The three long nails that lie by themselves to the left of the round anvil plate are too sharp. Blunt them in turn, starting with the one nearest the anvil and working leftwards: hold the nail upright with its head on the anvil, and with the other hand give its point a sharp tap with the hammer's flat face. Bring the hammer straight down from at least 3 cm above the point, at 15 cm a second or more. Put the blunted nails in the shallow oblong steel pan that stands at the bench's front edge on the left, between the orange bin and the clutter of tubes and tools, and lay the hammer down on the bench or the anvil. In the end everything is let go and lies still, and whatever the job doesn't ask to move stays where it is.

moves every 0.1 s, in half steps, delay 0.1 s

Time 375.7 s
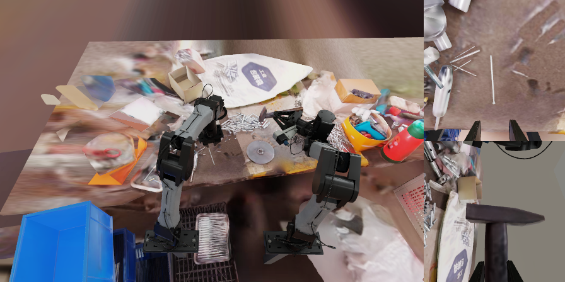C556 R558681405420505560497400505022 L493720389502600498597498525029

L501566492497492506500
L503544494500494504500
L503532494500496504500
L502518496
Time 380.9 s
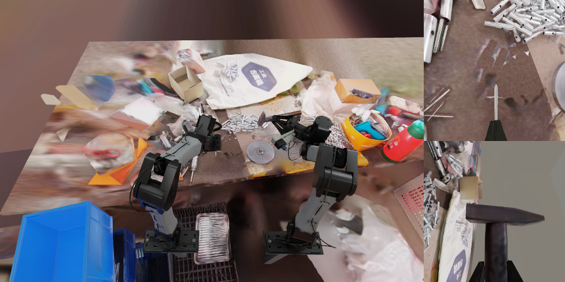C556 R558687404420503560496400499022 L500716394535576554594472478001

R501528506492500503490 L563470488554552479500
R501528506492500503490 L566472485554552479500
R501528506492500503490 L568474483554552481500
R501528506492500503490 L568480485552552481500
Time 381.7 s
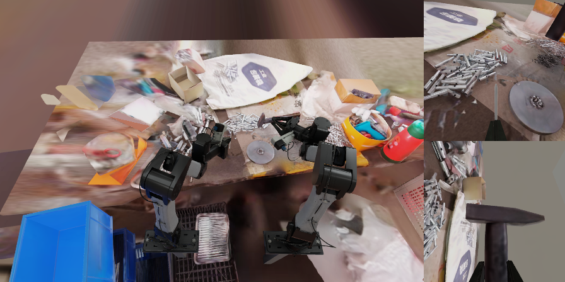C556 R558690405420504560497400503022 L517712397572525565569483430001

L572508483550552487500
L585510496539542490500
L599504510533534491500
L597496520525524494500
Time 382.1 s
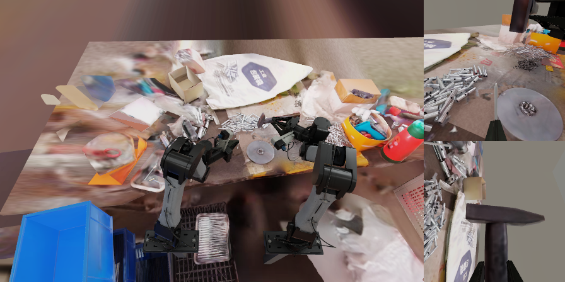C556 R558690405420504560497400503022 L529717397585507553553494416001

L584494527516514498500
L564492526512508499500
L554492525512504499500
L540490522510502499500
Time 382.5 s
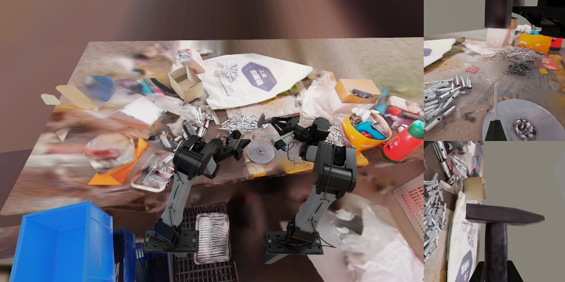C556 R558691405420504560497400504022 L540720400588505547548496412001

L530490519510502499500
L518484516510502499500
L513482511510500499500
L511480509508502501500
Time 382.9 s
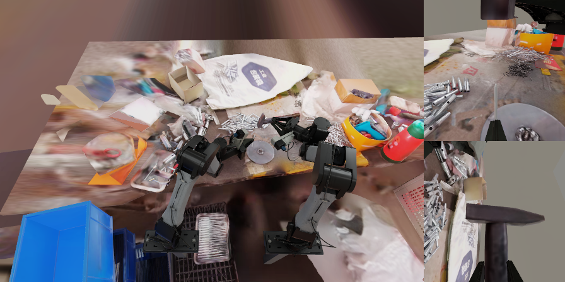C556 R558691405420504560497400504022 L542721401588505547548496412001

L511480509508502501500
L511478507510502499500
L511476507510502499500
L511476507510502499500
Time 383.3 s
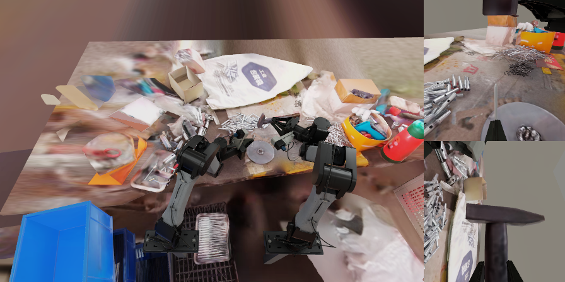C556 R558691405420504560497400504021 L542722401588506548548496412001

L511476507510502499500
L511476507510502499500
L511476507510502499500
L511476507510502499500
L510478505510502499500
L506484503506502499500
L504488500
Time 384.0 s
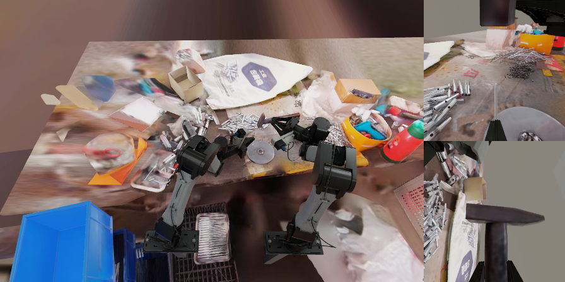C556 R558691405420504560497400504021 L543720402588504547547499412001

L504488500
L504488500
L504488500
L504490500
L504490500
L502490500
L502492500
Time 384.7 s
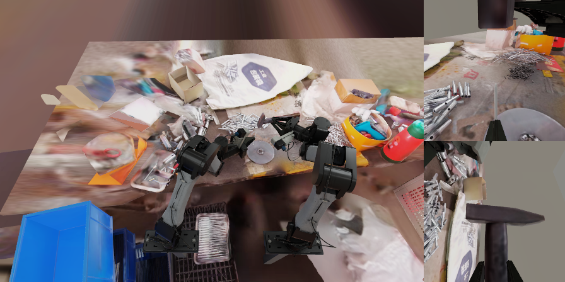C556 R558691405420504560497400504021 L544719403588503547547499412001

L502492500
L502492500
L502492500
L502492500
L502492500
L500494498
L500494498
L500496500
L504500500
L508504503
L512508503
L512516503
L506528501
L502534500
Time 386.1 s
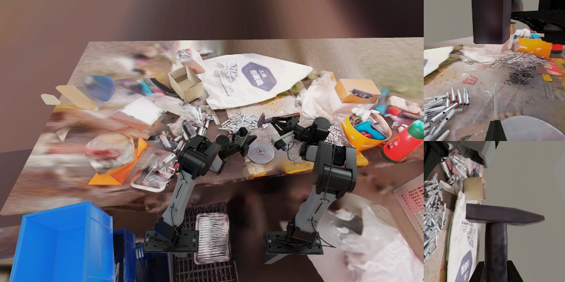C556 R558691405420504560497400504021 L546719403589502546546500411001

L500532500
L500528500
L500526502
L498524502
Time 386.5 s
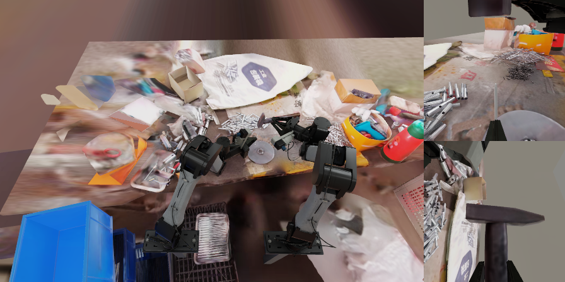C556 R558691405420504560497400504021 L546721403589502546546500411001

L498528500
L496534500
L496536500
L496542498496498504500
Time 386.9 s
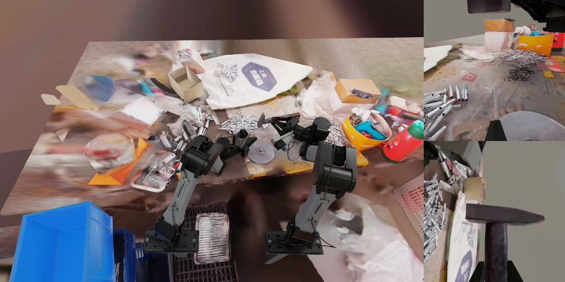C556 R558691405420504560497400504021 L547721403589500546546501411001

L494548497494498503500
L494550495493498505500
L494556495491498505500
L500500500500500500500
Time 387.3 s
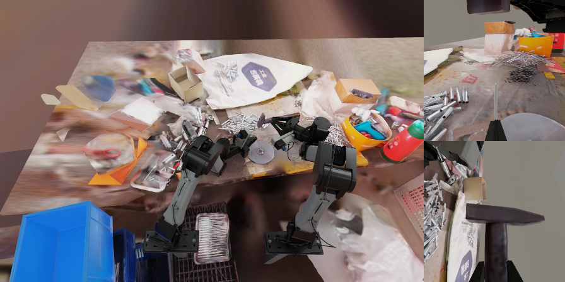C556 R558691405420504560497400504021 L547721404589498546546503411001

hold
hold
hold
R501576494500500498490
R501652490
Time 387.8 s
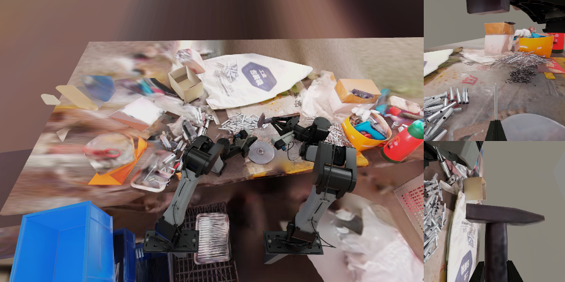C556 R558691406420503560496400500021 L547721404589497546546503411001

R499650486492500497490
R494608479484500498490
R500500500500500500490
hold
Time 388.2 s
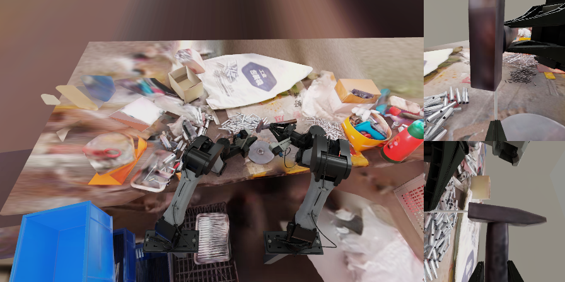C556 R558702406420502559496400498022 L547721404589498546546503411001

R500504500
R500508498
R500508498
R500482496
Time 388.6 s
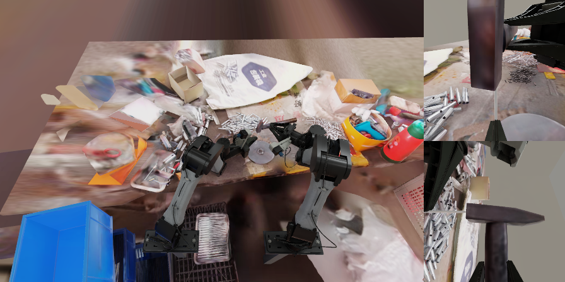C556 R558702407419502559496400497022 L547721404589498546546503411001

R501458494494504501490
R499424492494504499490 L494480497
R499392490500504498490 L488458495
R499378492511506495490 L460430482500500502500
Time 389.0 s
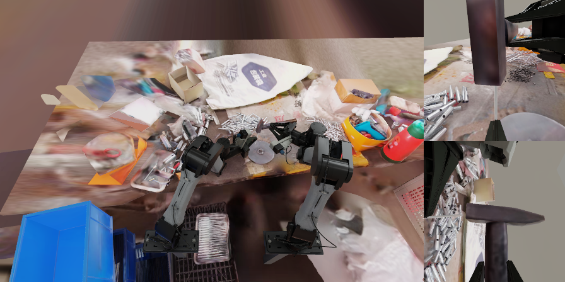C556 R558698405419507558500401511022 L546721403589501546546501411001

R500386496515506493490 L435404471502498500500
R504424498504508498490 L405398462493494509500
R506450501494510501490 L387412461480492518500
R510478505479514508490 L383430460475492526500
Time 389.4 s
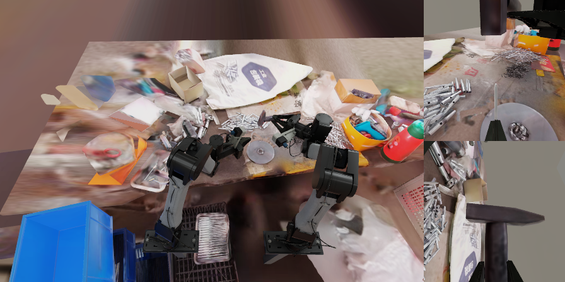C556 R558688405420509560501401516022 L530711394585520548551490415001

R513488507471518511490 L387436467477492528500
R515498508462522516490 L388446473477492530500
R518502506456524520490 L387452481479494530500
R518506502452526521490 L388454491481494530500
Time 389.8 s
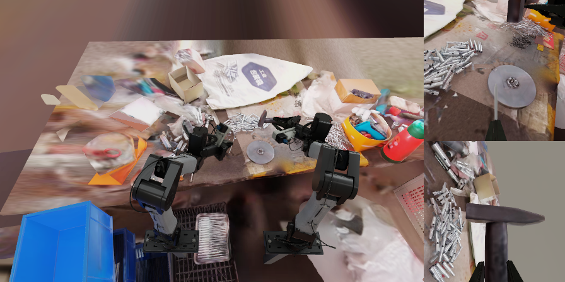C556 R560694405425519563514411543022 L508710384574553543561477424001

R518506500452528521490 L391444505485496529500
R517506496452528519490 L392440513487496529500
R517508492450528519490 L390446517487496531500
R515508487450530519490 L385454521487496533500
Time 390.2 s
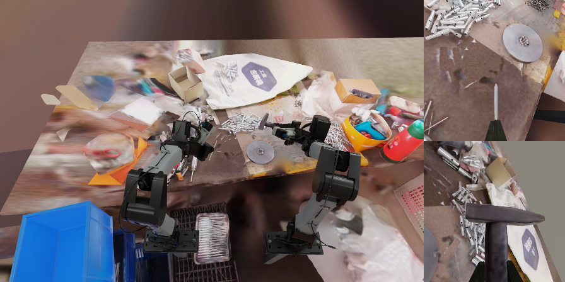C556 R561702404430532564529430566022 L491707379562572531568470433001

R514508485452530517490 L379464526484496537500
R510508481452530517490 L373480527480496540500
R506510477452530517490 L369492523476496542500
R503512472450530515490 L365496521474496544500
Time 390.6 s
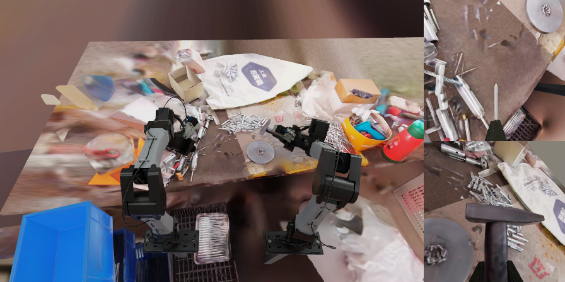C556 R563711398437549560548464580022 L469703376544589513577470444001

R499514466450530515490 L363498520474494544500
R493514465454528514490 L356500518472494543500
R491514467459528512490 L350502509469494545500
R487518467465524509490 L345504506478496536500
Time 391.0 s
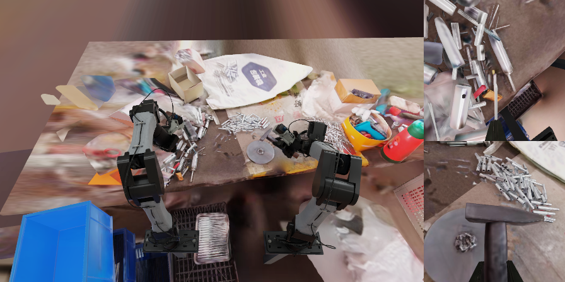C556 R563717393442561553562490578022 L448702374525597494585475454001

R483524464467520507490 L345504503487498529500
R479530470477514506490 L361514498494500519500
R475536473485508505490 L382522496501504512500
R476530479494504503490 L418534500501506506500
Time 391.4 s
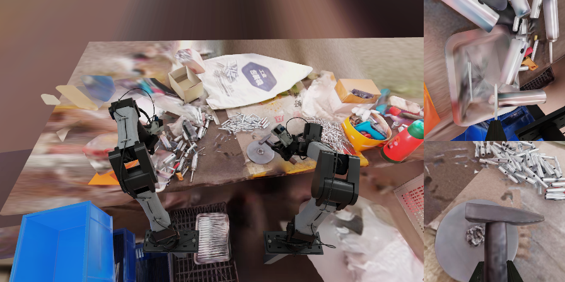C556 R562721391445566551567499574022 L429704371517598489588480457001

R478528480496502504490 L441542506504506502500
R482522480494500503490 L467544509502506500500
R486518480494500503490 L481542504
R488516483494498503490 L487532505
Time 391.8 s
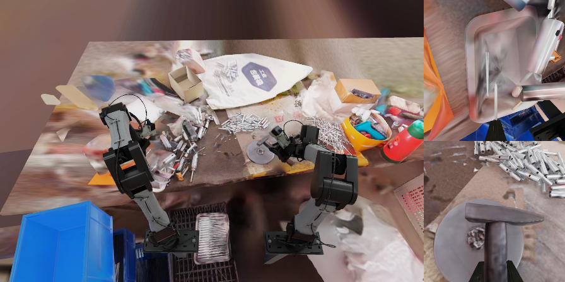C556 R561722390445566552568499573022 L424708371515598490587482455001

R488516483496498504490 L487522507
R488514483496498504490 L487518507
R488516481496498504490 L487516509
R488516481496498504490 L487516507
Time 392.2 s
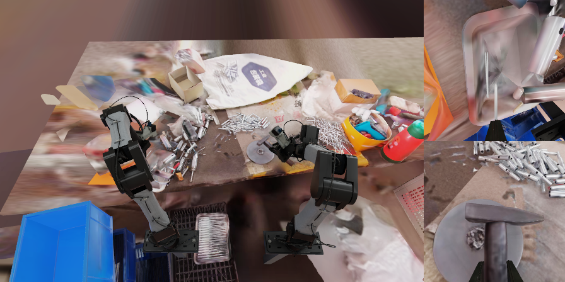C556 R561723391446566552569499573022 L424708371515598490587482454001

R488516481496498504490 L487516509
R486514480496498504490 L487516509
R488514481494496503490 L487516509
R488514481496496504490 L487516509
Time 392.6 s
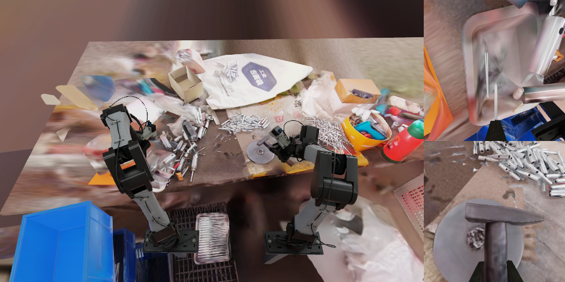C556 R561723390446566552569500573022 L424708371515598490587482454001

R488514483496496504490 L487516509
R487512485 L489512507
R487512485 L491506505
R487512485 L496500504
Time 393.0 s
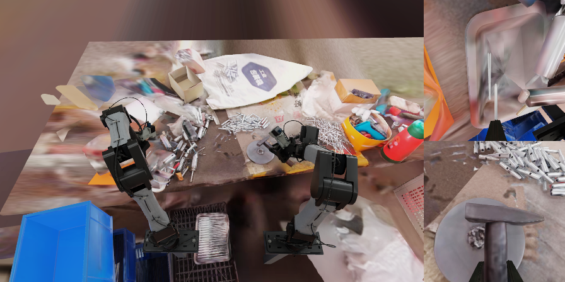C556 R561723390445566552569500573022 L423711371516598489587481455001

R487512485 L496498504
R487512485 L498498504
R487512485 L498498504
R487512485 L498498504
R487510485 L498498504
R489508489 L498498504
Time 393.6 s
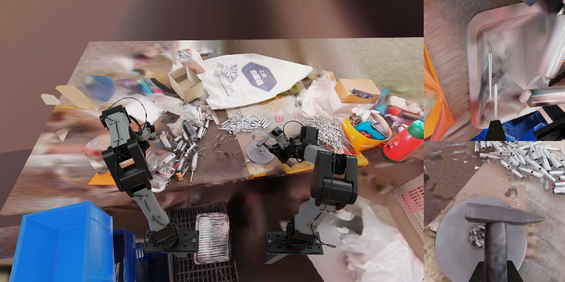C556 R560724389445567551569501573022 L422711371516598489587481455001

R493502493 L498498504
R494500495 L498498504
R494500495 L498498504
R494500495
R494500495 L500498504
R494500495 L500498504
R494500495 L500498502
R496500498 L500498502
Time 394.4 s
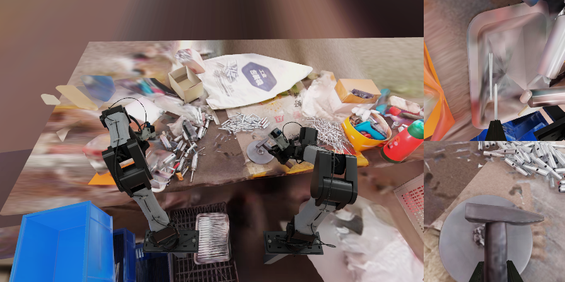C556 R559725388444566550568503573022 L422711371516598489587481455001

R498506500 L502510502
R498512500 L504524500
R498526500 L511552493
R498534498 L520574484
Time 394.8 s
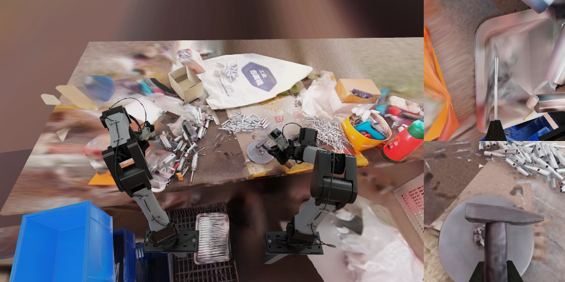C556 R559727389444566550568502574022 L421716373514599492587484454001

R498538498 L524584480494500497500
R498534498 L526584479492500497500
R498526498 L526570479492498497500
R498522498 L526558482492498497500
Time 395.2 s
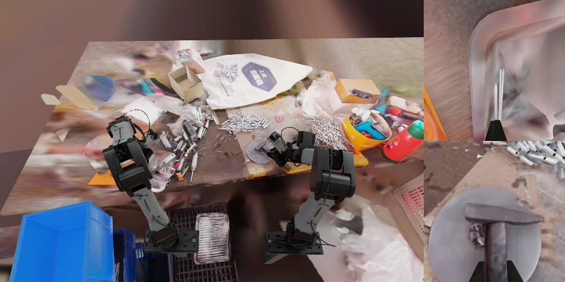C556 R559730389444565551568501574022 L423728372514599492587484454001

R499522492 L521536486494498497500
R499524490 L519524488494498497500
R499522490494500499526 L517514490494498497514
R499522490494500499526 L515510489494498497511
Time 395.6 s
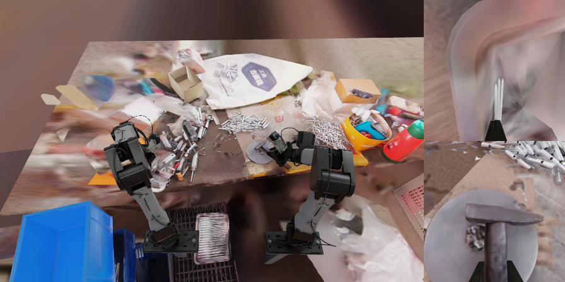C556 R559731390443564552567500574026 L423731371514599492587483454005

R499520488494500499520 L515510489494498497506
R501516492 L513508491
R501514492 L513508491
R503514492 L513508491
